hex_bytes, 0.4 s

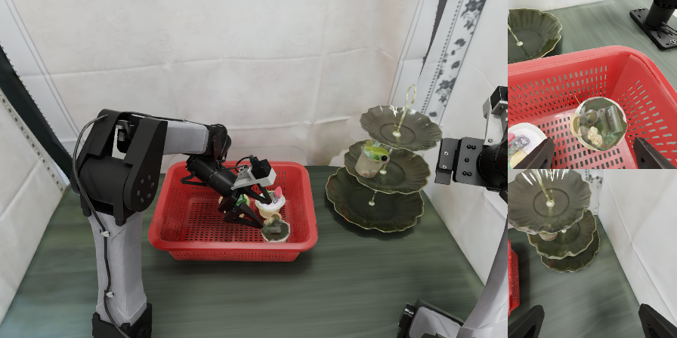R 354 362 416, 20 71 67, 96 0 -28, 92. L 19 571 521, 77 58 -25, -29 -2 -96, 75. Camera 679, 0 65 76, 100 0 0

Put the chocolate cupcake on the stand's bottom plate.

7F57F88068078147F10007D37E985481D7E98322D6
